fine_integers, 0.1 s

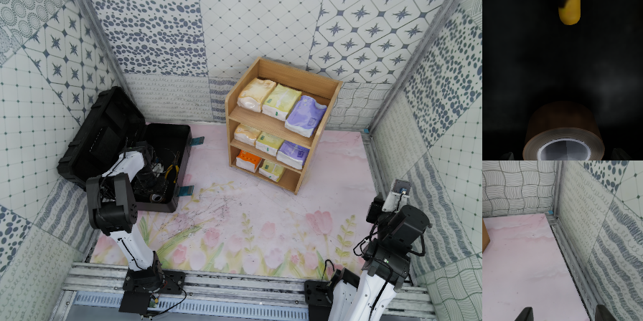R 218 -403 294, 87 -36 -34, -32 -93 17, 45. L 305 369 49, -7 -1 -100, -3 -100 2, 69. Camera -138 0 959, 57 4 -82, 7 -100 0
21847,-40270,29441,23257,-2513,15710,4546,30463,36940,4949,31250,-448,-1038,6906

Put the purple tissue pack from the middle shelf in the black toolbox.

21847,-40270,29441,23253,-2505,15702,4480,30543,36784,12785,31523,-702,-312,7020
